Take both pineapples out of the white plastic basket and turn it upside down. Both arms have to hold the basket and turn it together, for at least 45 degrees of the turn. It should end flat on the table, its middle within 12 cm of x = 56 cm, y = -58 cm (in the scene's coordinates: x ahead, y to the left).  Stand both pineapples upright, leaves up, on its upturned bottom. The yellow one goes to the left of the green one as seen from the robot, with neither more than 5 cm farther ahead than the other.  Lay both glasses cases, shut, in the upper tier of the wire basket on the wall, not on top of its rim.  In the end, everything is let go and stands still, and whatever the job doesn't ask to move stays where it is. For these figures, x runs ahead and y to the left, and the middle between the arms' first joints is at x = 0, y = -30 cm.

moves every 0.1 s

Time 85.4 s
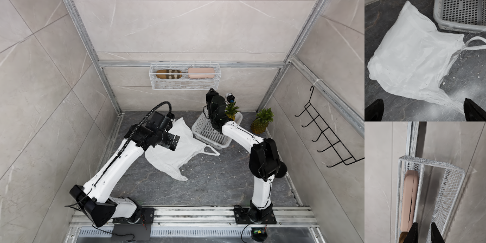C550 R546637424505495600521598503016 L485656352524583550591499458093

R537499481495493461500
R537505482493494457540
R537513480491494454540
R537519476489493453540
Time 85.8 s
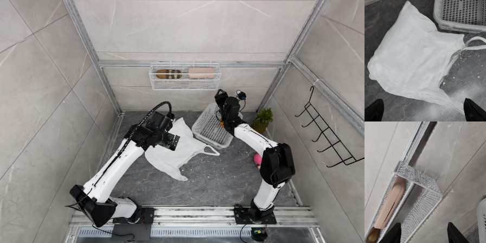C550 R560640421501503600556583497060 L485656352524583550591499458093

R537522474489492453538
R537526470488491453528
R536529467488490453510
R534533465488488454500
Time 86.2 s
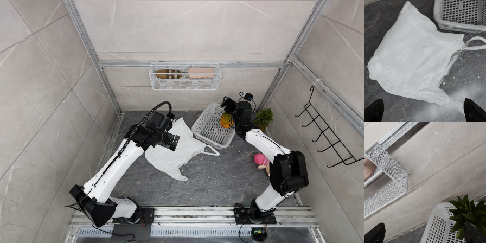C550 R573649415500514599583555492093 L485656352524583550591499458093

R532536464488487456500
R526535470489486461500
R521534475491487465500
R513528483493488473500
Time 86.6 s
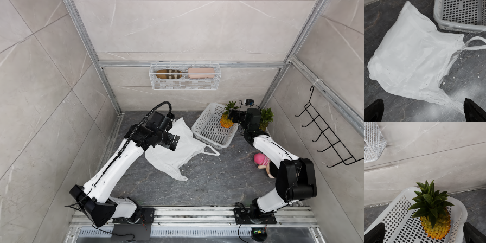C550 R585662407499529596599515497093 L485656352524583550591499458093

R508524487495489478500
R503513493498492486500
R500508498499494491500
R498505498500496495500
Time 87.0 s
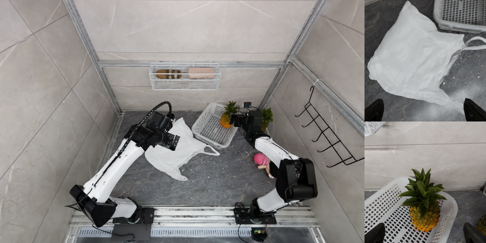C550 R587667405497533594600501503093 L485656352524583550591499458093

R498504498500497497500
R499501498
R499500497
R499499497
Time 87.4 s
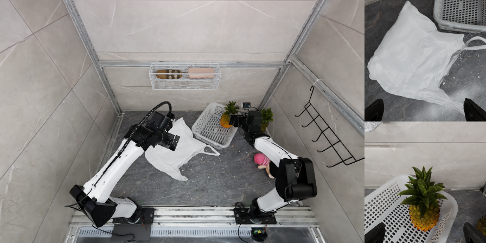C550 R587668406497533594600500504093 L485656352524583550591499458093

R499500497
R500500497
R500499498
R500497498
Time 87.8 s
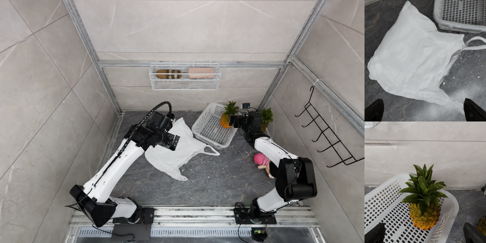C550 R587669405496534594600499505093 L485656352524583550591499458093

R500496499
R500496499
R500496499
R500496499
R500496499
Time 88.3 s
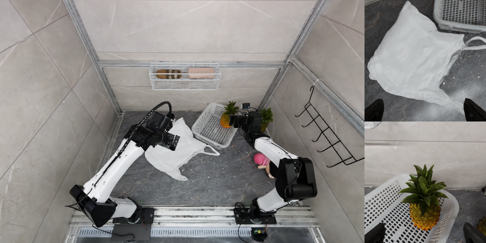C550 R586669405495533594600499505093 L485656352524583550591499458093

R500497499
R500498499
hold
hold
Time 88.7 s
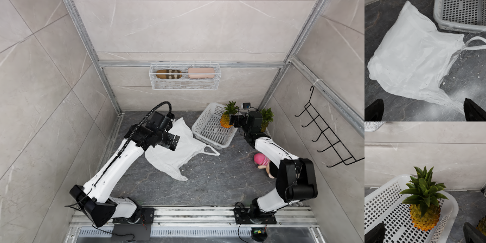C550 R587668405495533594600499505093 L485656352524583550591499458093

hold
R500504507
R500508514
R499518531500500500495
R499527546499500500495
R498530555500500500483
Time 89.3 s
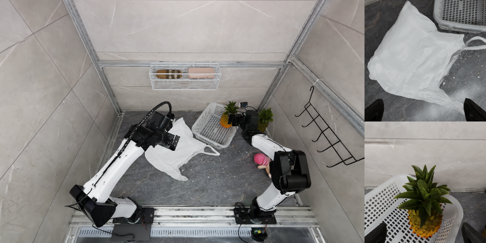C550 R586674413496534594600499505085 L485656352524583550591499458093

R498526555501500500486
R498517550502500500483
R498512545503500500489
R499508534503500500494
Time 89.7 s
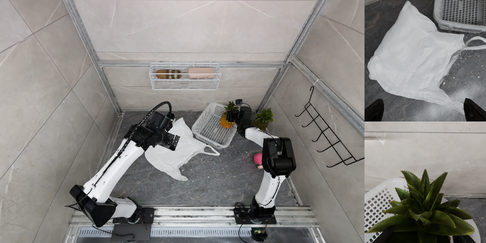C550 R585681427496533594600499505065 L485656352524583550591499458093

R499508524
R500508515
R500506511
R500505509
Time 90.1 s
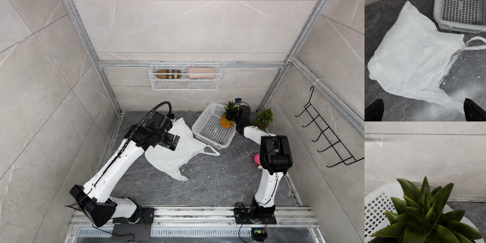C550 R585682430496532595600499505065 L485656352524583550591499458093

R500505508
R500506508
R500507507
R500507506
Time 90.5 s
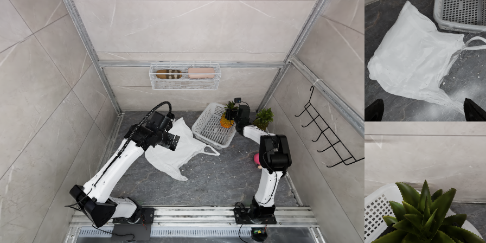C550 R585682432496532595600499505065 L485656352524583550591499458093

R500505503
hold
hold
hold
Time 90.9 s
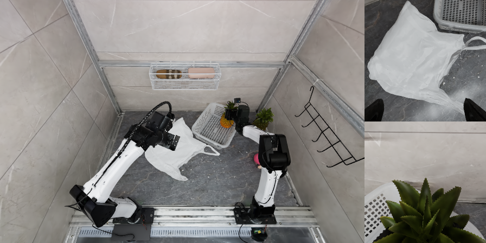C550 R585683432496532595600499505065 L485656352524583550591499458093

hold
hold
hold
R500500499499500500460
R500500499499500500460
